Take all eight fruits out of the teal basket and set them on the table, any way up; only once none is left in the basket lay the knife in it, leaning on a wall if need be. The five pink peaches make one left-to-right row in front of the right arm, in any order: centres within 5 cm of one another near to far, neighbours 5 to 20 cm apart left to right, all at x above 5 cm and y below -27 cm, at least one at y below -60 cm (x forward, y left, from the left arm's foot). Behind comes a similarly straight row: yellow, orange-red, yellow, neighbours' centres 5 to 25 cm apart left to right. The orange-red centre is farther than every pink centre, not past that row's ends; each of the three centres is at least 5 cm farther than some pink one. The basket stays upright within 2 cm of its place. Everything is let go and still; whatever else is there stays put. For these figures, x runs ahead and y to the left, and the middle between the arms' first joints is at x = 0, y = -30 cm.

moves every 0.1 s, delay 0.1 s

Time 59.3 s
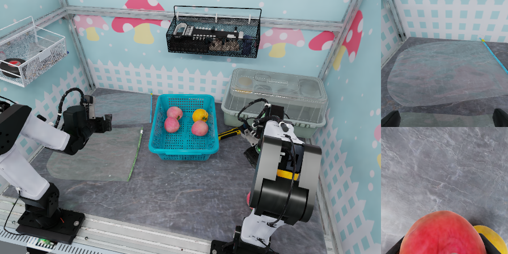C544 R563664386509593536585473546066 L406655439504531595600501496094

R514519503507505499500
R513517504506505499500
R512511508506505499500
R510510509506504499500
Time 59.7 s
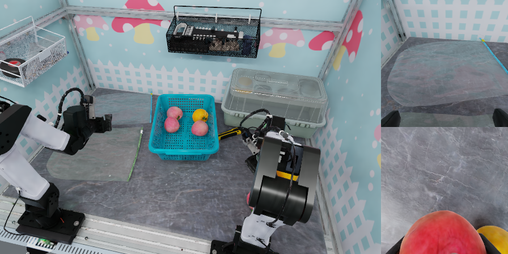C544 R565671384511592538586472543066 L406655439504531595600501496094

R509509508505504499500
R509509506504503499500
R508507506504503499500
R508507506503503499500
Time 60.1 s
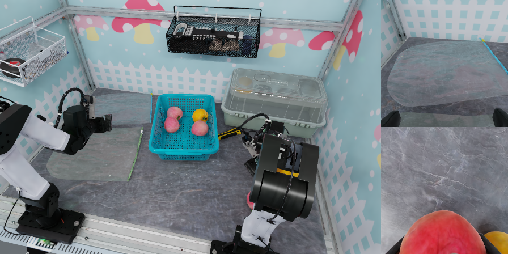C544 R565675385512591539586471541066 L406655439504531595600501496094

R508507506503503500500
R508507505503503500500
R508506504503503500500
R507503504502503500518
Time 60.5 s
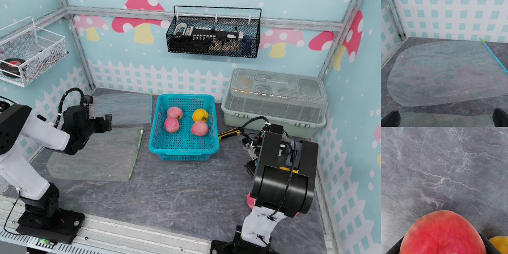C544 R566678385512591540587471541066 L406655439504531595600501496094

R506500505502503500518
R506498505502503500511
R506498505502502499500
R506498504502502499500
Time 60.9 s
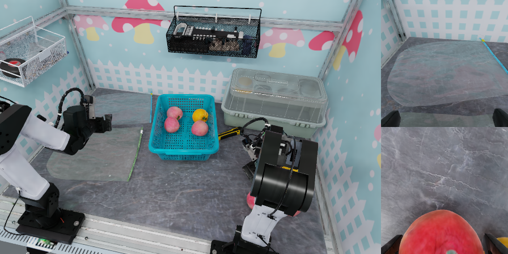C544 R566678385512591540587471540083 L406655439504531595600501496094

R506498504
R505498503
R504499502
R503499502
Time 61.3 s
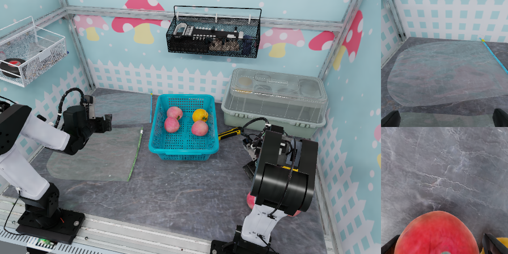C544 R567678385513590540587470539083 L406655439504531595600501496094

R502499502
R501498502
R501498501
R501498502
R501498501
R500498502
R500498501
hold
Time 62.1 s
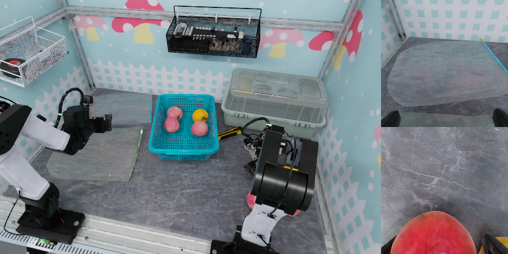C544 R567678386514590541587470538083 L406655439504531595600501496094

hold
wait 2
R497481494
R495461488
R489443491499497499500
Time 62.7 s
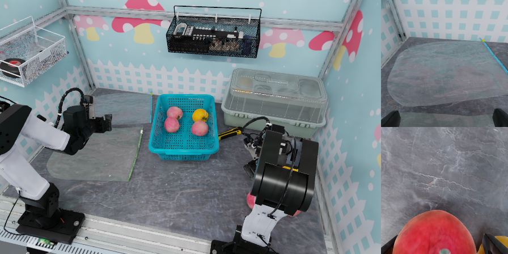C544 R567671385514590542587469537083 L406655439504531595600501496094

R484435495498495498500
R473445502493491497500
R462458505488489497500
R459473507486490497500
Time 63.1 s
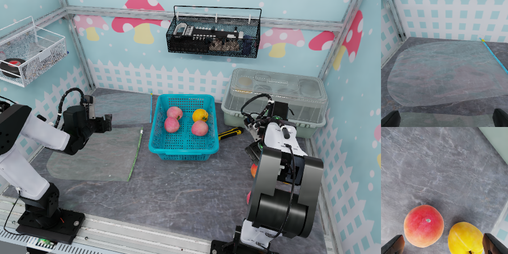C544 R562650391515587546582463543083 L406655439504531595600501496094

R463484507486492497500
R468493506487494496500
R468495508489494496500
R467495512491494495500
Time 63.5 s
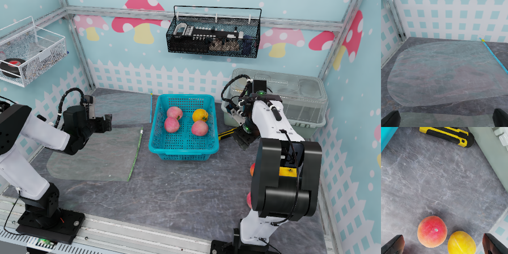C544 R550644397513591540576465555083 L406655439504531595600501496094

R467495515492494495500
R467498517492494495500
R467500518492494494500
R467502518492493494500
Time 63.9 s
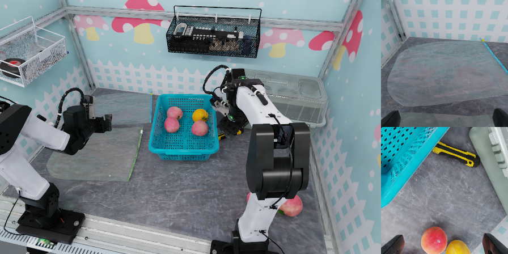C544 R538641406514592537569464563083 L406655439504531595600501496094

R467504518492493494500
R467505517492493494500
R467506517492493494500
R467508518492493494500
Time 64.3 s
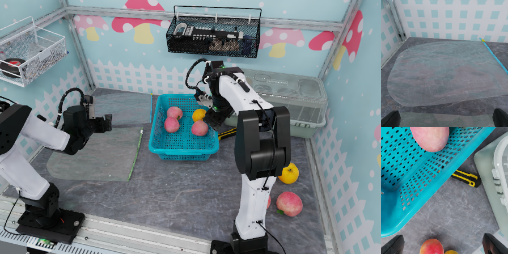C544 R527640415515593534562464570083 L406655439504531595600501496094

R467510518492492494500
R468512518492492493500
R470517517492492493500
R472521517492492493500
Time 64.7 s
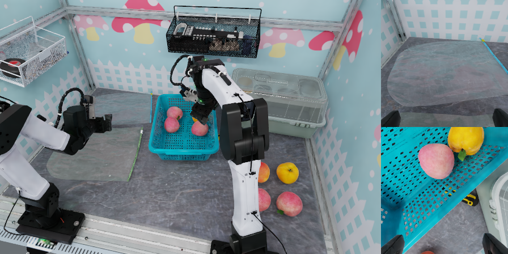C544 R515642425516593533555464575083 L406655439504531595600501496094

R476523514491492493500
R484519508492494494500
R491520503492494494500
R495521499493494494500
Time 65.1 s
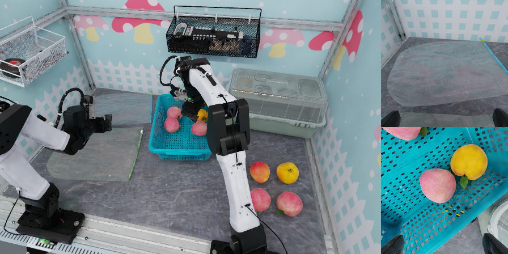C544 R509647431517594530551466579083 L406655439504531595600501496094

R496521500494494494500
R496522501494494495500
R495520501495494496500
R495517500496494496500
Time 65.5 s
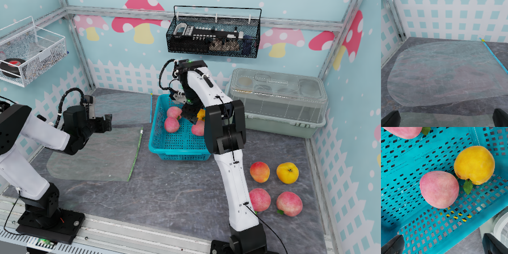C544 R509651433519594528547467581083 L406655439504531595600501496094

R495515500496495496500
R495515501497495497500
R494517502496495497500
R495517500496495497500
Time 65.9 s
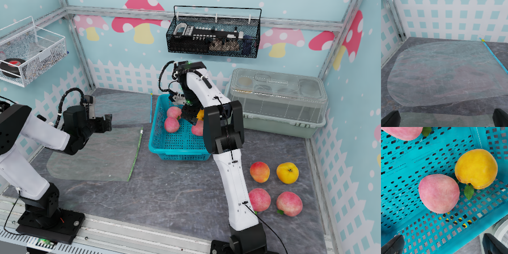C544 R508653434519594527545467583083 L406655439504531595600501496094

R495514499497496497500
R496511497497496497500
R496509497497497497500
R496509496497497497500
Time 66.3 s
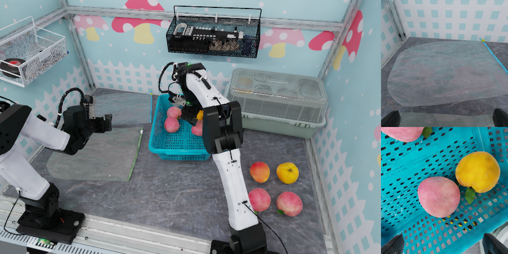C544 R508654435519594527545467583083 L406655439504531595600501496094

R496509496497497498500
R497509496497497498500
R498507496497498498500
R500507497497499499500
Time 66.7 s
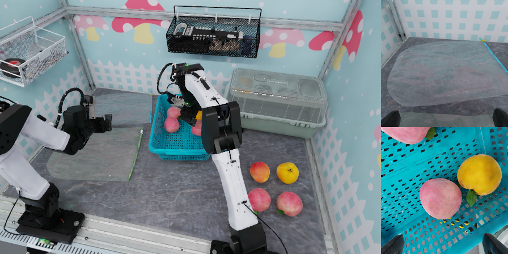C544 R507655435520594527542467584083 L406655439504531595600501496094

R501506497
R501502498
R501498499
R501498499
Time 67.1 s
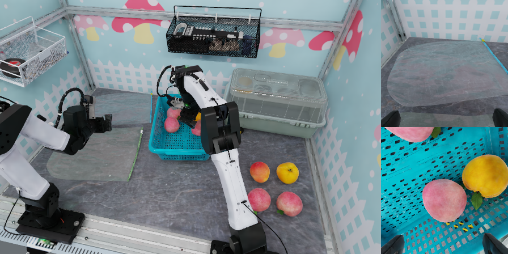C544 R507657434520595525541468586083 L406655439504531595600501496094

R501498500
R500498500
R500498500
R500498500
R500498500
R500498500
R500498500
R504512504502501500500
R507526508
R507527509503501501500
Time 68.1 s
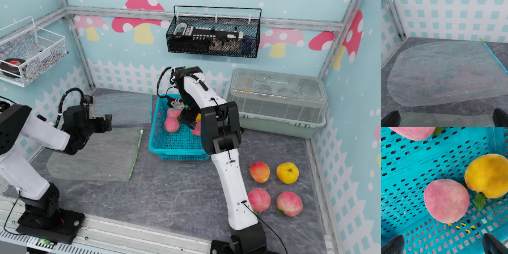C544 R508663432522595522541471587083 L406655439504531595600501496094

R506519516506501502500
R506513520508501503500
R505511520508501502500
R505512517506500502500
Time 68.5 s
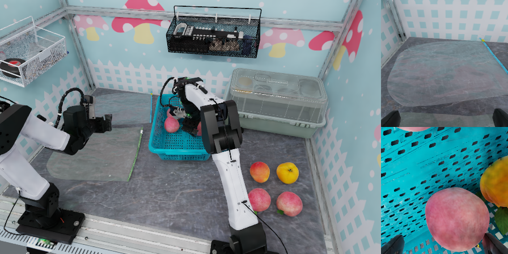C544 R510671435522595523542470586083 L406655439504531595600501496094

R504509514505500501500
R504510511503500501500
R504511509
R504513508
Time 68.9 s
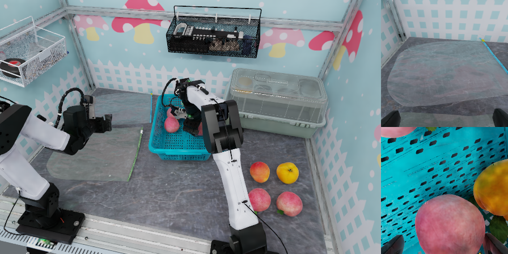C544 R510672438520594527542467585083 L406655439504531595600501496094

R505516506
R505518506
R505519505
R505517504
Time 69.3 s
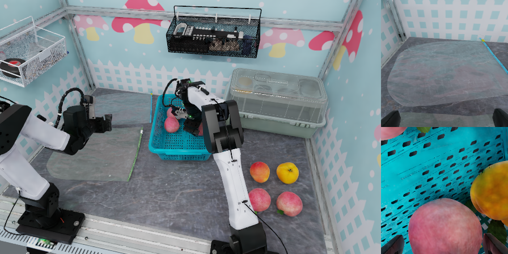C544 R511674439520594527542466584083 L406655439504531595600501496094

R504514503
R503511503500500500495
R503510504500500500495
R503510503499500500494
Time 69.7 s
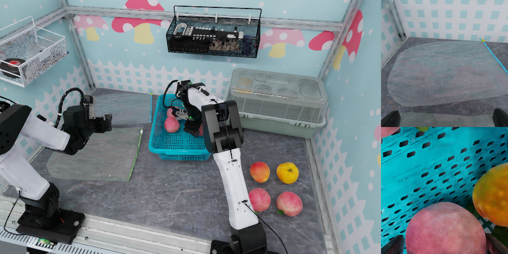C544 R511675439520594528542466584079 L406655439504531595600501496094

R503510503499500500494
R503509502499500500494
R502504502500500500494
R500499502501500500494
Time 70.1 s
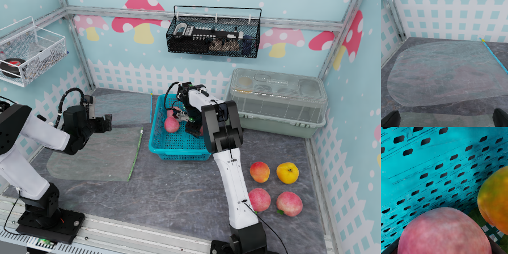C544 R512678439521594526542467585071 L406655439504531595600501496094

R499499501501500500494
R499499500500500500494
R499499500500500500494
R499499500500500500494
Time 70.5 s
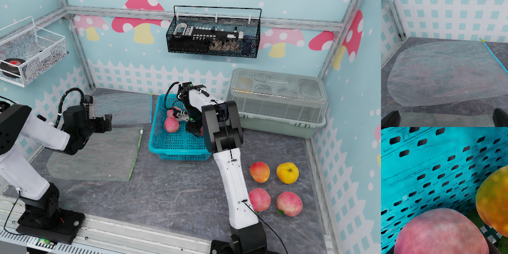C544 R512678440521594527542467584065 L406655439504531595600501496094

R499499500500500500494
R499499500500500500494
R499499500500500500495
R499499500500500500495
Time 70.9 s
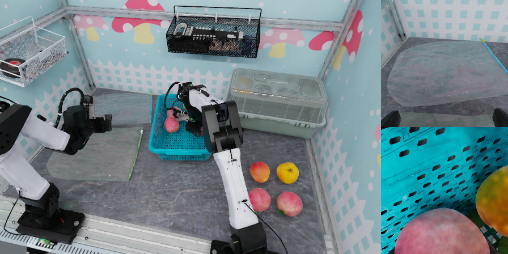C544 R512678440521594527542467584063 L406655439504531595600501496094

R499488500500500500507
R499478500
R500459499
R501447496500501500500
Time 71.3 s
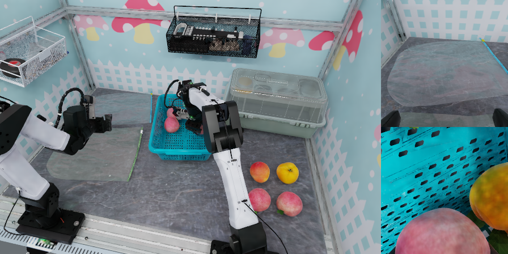C544 R511672441520594528542466584062 L406655439504531595600501496094

R505441481498504499500
R509441465497506499500
R513454451495507499500
R514454448497508499500
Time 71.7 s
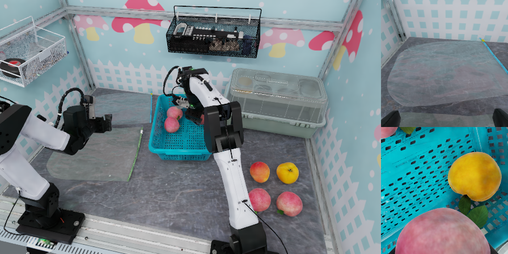C544 R513659436521594525544468584062 L406655439504531595600501496094

R512454452501508500500
R507464468503506500500
R507474466503506500500
R508480463503506499500
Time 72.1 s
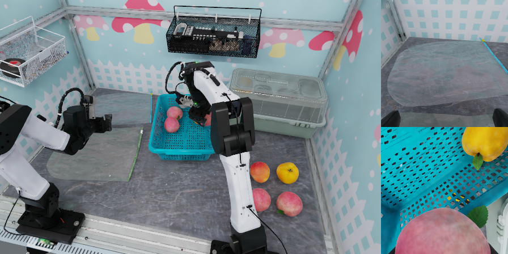C544 R516649424522595523549469581062 L406655439504531595600501496094

R511481455502507499500
R507477470505506500500
R507476471507506501500
R508482467506507500500
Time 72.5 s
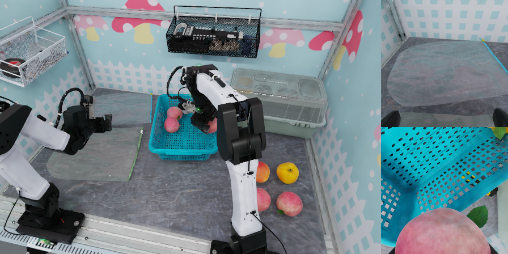C544 R519646412523595520553470579062 L406655439504531595600501496094

R511486457504507499500
R508485468505506499500
R508486469506506500500
R509490466506507500500
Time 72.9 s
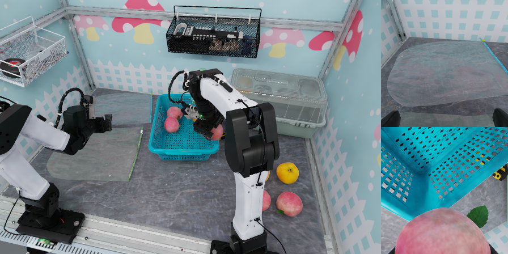C544 R522644400525595520556470577062 L406655439504531595600501496094

R511493457504508499500
R508491468505506499500
R509493469505507500500
R511498465504507499500
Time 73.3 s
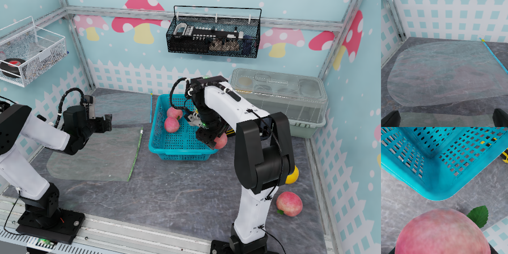C544 R524643389525595519560469573062 L406655439504531595600501496094

R513503456503508499500
R509499467504506499500
R509503470504506500500
R510510469504507499500
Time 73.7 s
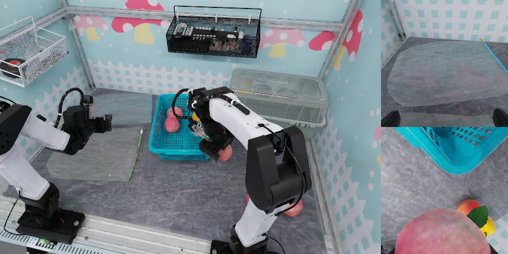C544 R527645378526595518564469570062 L406655439504531595600501496094

R512518462503507499500
R509511472504506499500
R507516480505506499500
R506523484505507499500
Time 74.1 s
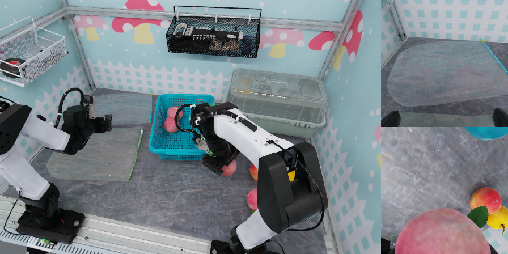C544 R529651367528595516567469568062 L406655439504531595600501496094

R507534480504507499500
R506524486505506500500
R503524495507506500500
R501525502507506501500
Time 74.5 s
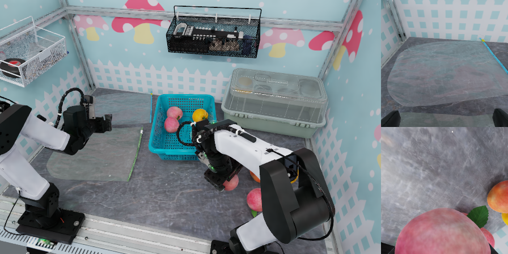C544 R531661361529595513570470565062 L406655439504531595600501496094

R501529501506506500500
R502527501505505500500
R501520502505504500500
R500516504505503500500
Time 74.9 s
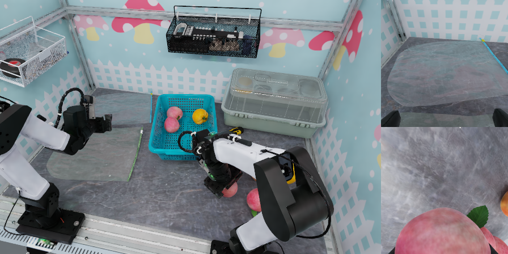C544 R532670360529595513573469561062 L406655439504531595600501496094

R500514504505502499500
R501513502504502499500
R502512501503501499500
R502510501503501499500
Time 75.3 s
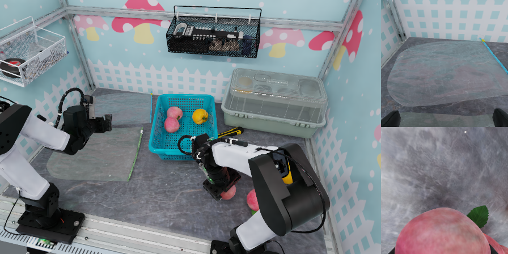C544 R531675361529595514573469560062 L406655439504531595600501496094

R502510500503501498500
R503510500502502498500
R503508500502502498500
R503505500502501498524
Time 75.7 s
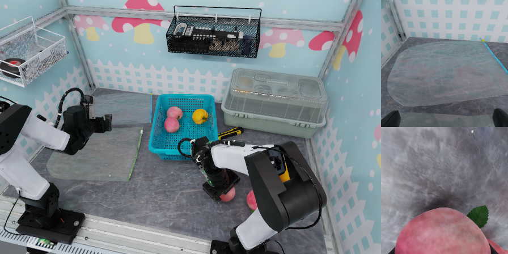C544 R531677361529595514574469560062 L406655439504531595600501496094

R503502499503501499524
R504501498502501498515
R504501497
R504500498
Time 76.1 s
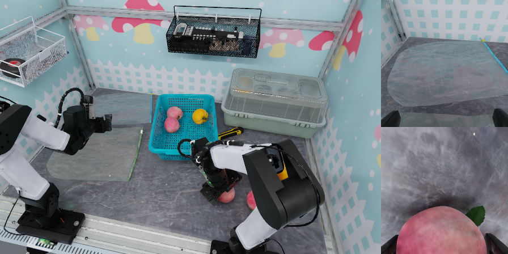C544 R531678361529595515574468560085 L406655439504531595600501496094

R503500498
R502499499
R501498500
R500498501
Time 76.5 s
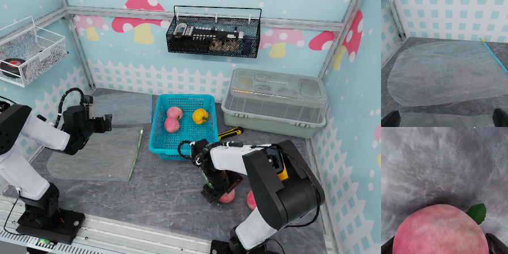C544 R532678360531594515574466559085 L406655439504531595600501496094

hold
hold
hold
R495479498
R490459495
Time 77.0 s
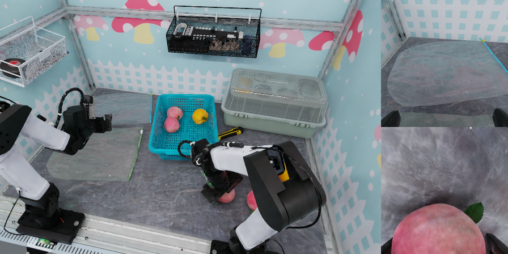C544 R532678360531594516574466559085 L406655439504531595600501496094

R484441507501499505500
R483435516501498508500
R484446527498497511500
R483457534495495513500
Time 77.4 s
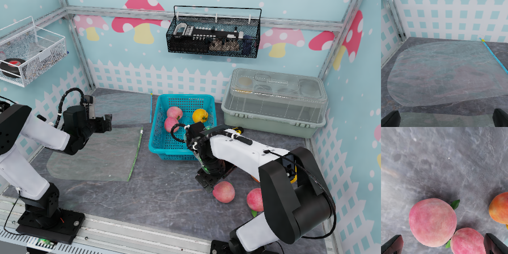C544 R524657368523594524575467557085 L406655439504531595600501496094

R484473536494494513500
R482483536494492513500
R481488534496491513500
R485491524497493510500
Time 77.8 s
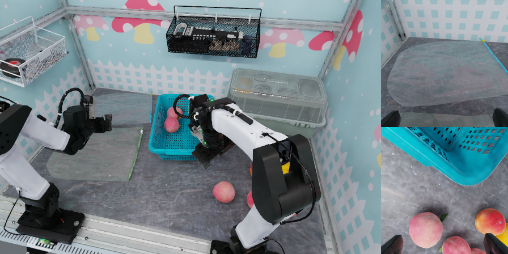C544 R521649380512597522576477560085 L406655439504531595600501496094

R485492527498493511500
R484492532499493512500
R482491542499493514500
R485494532499494511500
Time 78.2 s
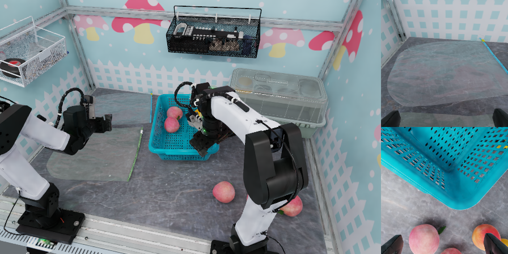C544 R517647390502597522576484563085 L406655439504531595600501496094

R484495533500494512500
R484495535500493513500
R482494544501493515500
R486496534501494512500
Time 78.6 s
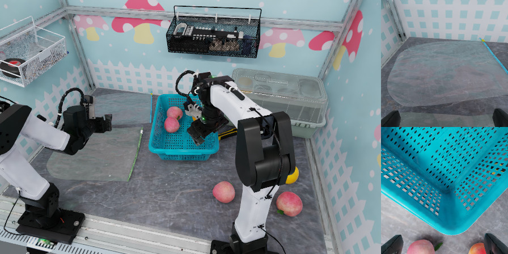C544 R513645401492597523575491566085 L406655439504531595600501496094

R484498532500494512500
R482498535501493513500
R480497545502493515500
R486500533501494512500
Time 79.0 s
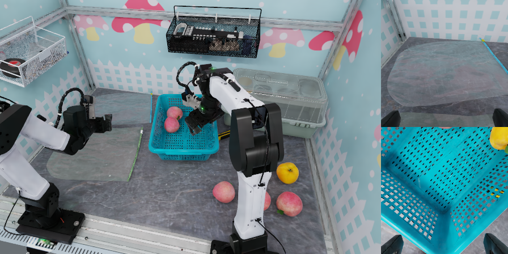C544 R509645412482596524573497568085 L406655439504531595600501496094

R484503532500494512500
R481504534501494513500
R477505543501493515500
R483507532500495513500
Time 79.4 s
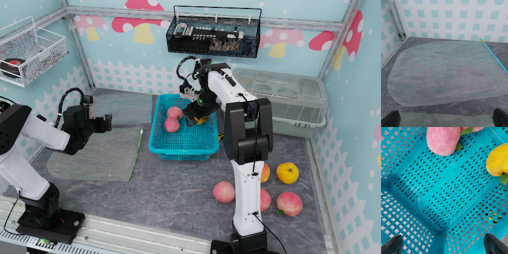C544 R504646422473593524571502571085 L406655439504531595600501496094

R482511529500494513500
R480513528500494513500
R476514534502494514500
R480514528501495512500
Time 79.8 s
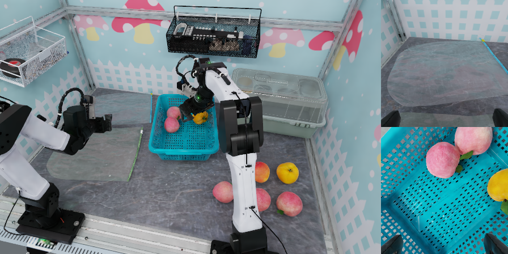C544 R498649431464590523568509573085 L406655439504531595600501496094

R482516520501495511500
R483513517502495511500
R484511516503496510500
R484511516503496509500
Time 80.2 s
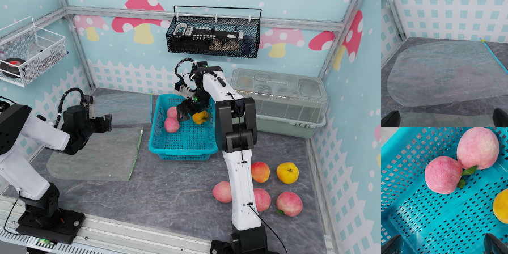C544 R495654435458588522566513574085 L406655439504531595600501496094

R486511514503496508500
R488510513502497508500
R489509512502497508500
R489509511501497508500
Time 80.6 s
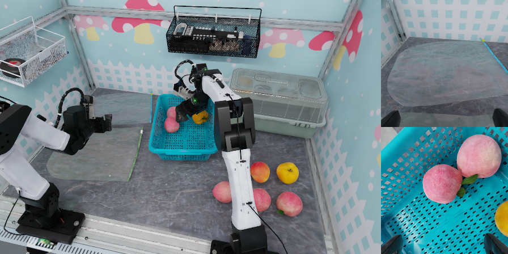C544 R493657437455586522565514575085 L406655439504531595600501496094

R489510510501497507500
R489510510501497507500
R490506509501497506500
R491503508502497506500
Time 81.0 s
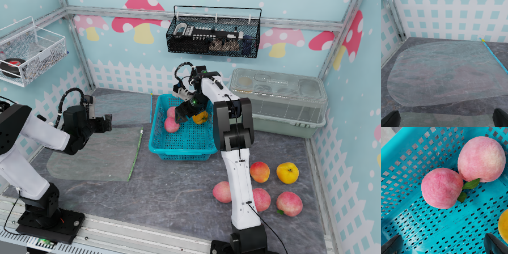C544 R492660439453586522564516575085 L406655439504531595600501496094

R492502507502498505500
R493501506501498505500
R493502505501498505500
R493502504500498505500
